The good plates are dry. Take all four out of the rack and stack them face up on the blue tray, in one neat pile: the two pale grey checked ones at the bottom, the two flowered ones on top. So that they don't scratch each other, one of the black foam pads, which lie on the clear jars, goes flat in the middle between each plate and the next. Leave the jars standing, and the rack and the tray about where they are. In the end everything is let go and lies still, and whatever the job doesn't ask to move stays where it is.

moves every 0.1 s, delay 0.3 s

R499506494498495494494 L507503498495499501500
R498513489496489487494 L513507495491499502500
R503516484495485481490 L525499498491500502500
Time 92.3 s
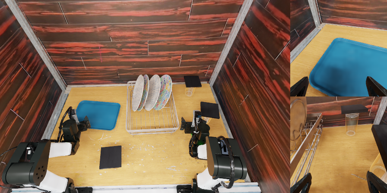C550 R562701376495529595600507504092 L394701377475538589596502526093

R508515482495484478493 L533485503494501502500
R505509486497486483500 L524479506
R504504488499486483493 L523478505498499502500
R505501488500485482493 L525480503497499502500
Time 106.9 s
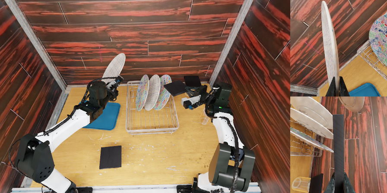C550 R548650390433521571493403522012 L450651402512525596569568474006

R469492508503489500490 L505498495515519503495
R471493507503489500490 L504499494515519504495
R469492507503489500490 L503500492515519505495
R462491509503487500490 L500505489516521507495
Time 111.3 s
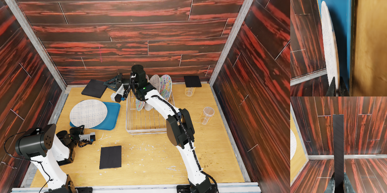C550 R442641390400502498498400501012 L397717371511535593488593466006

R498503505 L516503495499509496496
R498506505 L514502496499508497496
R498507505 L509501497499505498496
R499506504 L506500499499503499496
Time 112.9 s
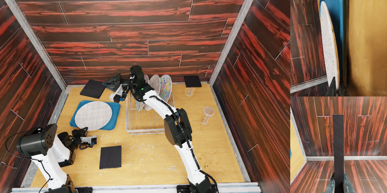C550 R440642391400501497499400499012 L403719369523536591492593465005

L500527488484499500516
L500527488482499500512
L499527488481498501500
L498529486480498502500
L497529485480497503500
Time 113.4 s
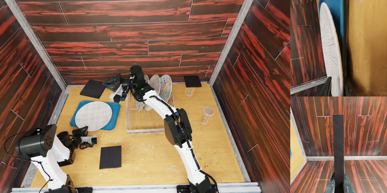C550 R440642391400501497499400499012 L403718369524538589491593463020

L496529485481498503500
L496528485481498504500
L494526479482498503500
L493524473483498503500
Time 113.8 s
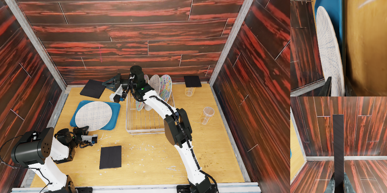C550 R440642391400501497499400499012 L404719369525545586490589456020

L492522464483498501507
L492523457483498500507
L493514455485498497511
L495504459488498495507
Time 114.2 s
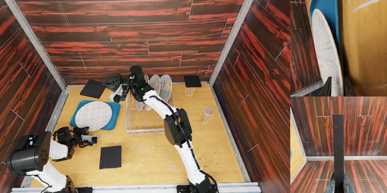C550 R440642391400501497499400499012 L405718367525551582487586451021

L503485472495501493511
L510473482499503492508
L516466488501504491500
L517461493502504490500
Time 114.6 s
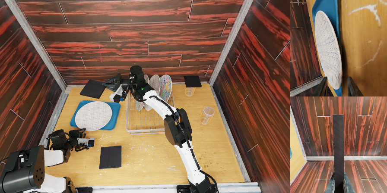C550 R440642391400501497499400500012 L403712360524551583488586451034

L516454498503504490500
L517452499503505490500
L516451499503505491500
L515451498504505491500
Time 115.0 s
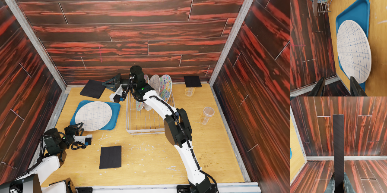C550 R440642391400501497499400500012 L407692360530536588488593466040

L513450498505504492500
L512449499506504493500
L513447503506503494500
L514445506505503495500
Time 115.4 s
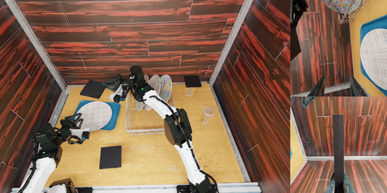C550 R440642391400501497499400500012 L412669361539518590491598484040

L513460510502503495500
L510475513499501496500
L502500514494499497500
L497511513492497497500
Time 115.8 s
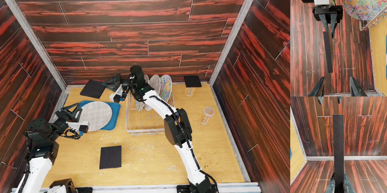C550 R440642391400501497499400500012 L419645360547502588493600502040

L492515511492496498500
L492514510493495498500
L492514510493495498500
L492514510493495498500
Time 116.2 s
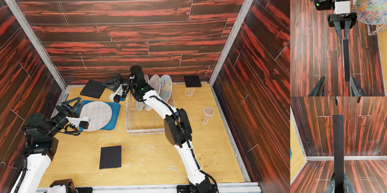C550 R440642391400501497499400500012 L423638361551498586494600506040

L492513509493496498500
L494510506495497499500
L496505503497498499500
L498501501
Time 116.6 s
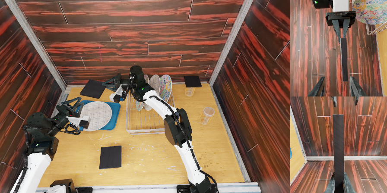C550 R440642391400501497499400500012 L422640363550500587495600503040

hold
hold
hold
hold
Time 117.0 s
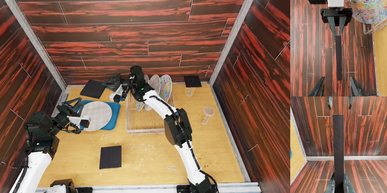C550 R440642391400501497499400500012 L421642364548503588496600499040

hold
L501496510499498500500
L503493520498497499500
L510496529497497499500
L516502530497499499500
L518507527498500499500
L516505524499501499500
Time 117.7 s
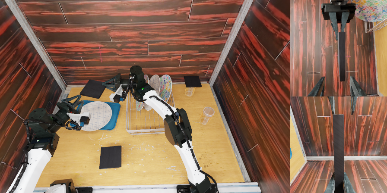C550 R440642391400501497499400500012 L421640368546503589496600498040

L511497514
L506492507504500500500
L503490501505500500460
L503491500504501500460
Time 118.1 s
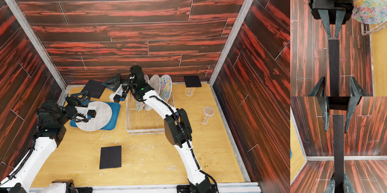C550 R440642391400501497499400500012 L426645376547510588497600491040

L504493499504501500483
L504497499502501500489
L504497499502501501489
L503498499502501501489
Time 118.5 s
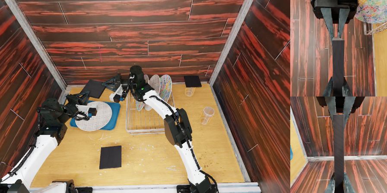C550 R440642391400501497499400501011 L427643378547507588498600493012

R500500500502501500525 L503498499
R500500500502500500525 L502499499
R500501500501500500519
hold
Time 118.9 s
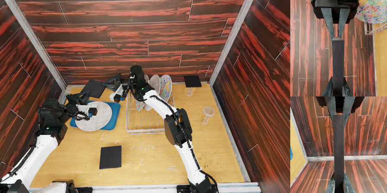C550 R441642391400501497499400501014 L427643378546507588498600494012

hold
hold
R513501497499499500520 L490499499501501500490
R525499495500497501520 L482496498503501501490
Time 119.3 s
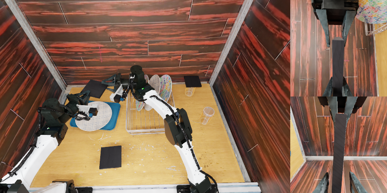C550 R441642391400500497500400498035 L428642378547506588497600495012

R535506499496500498511 L477505502502500502490
R542510508493503496500 L476513505500497502490
R543517512489506494500 L479523507498497502490
R531520509489504494500 L484524506497497501490
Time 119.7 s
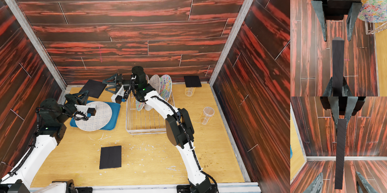C550 R444642390400501496499400498054 L424642378547505588497600496012

R514510506489505493500 L486532508496497502490
R502497506490507492500 L489537509496496502490
R495485506490509491500 L488544511494495502490
R495483504493508493500 L489536509495495502490
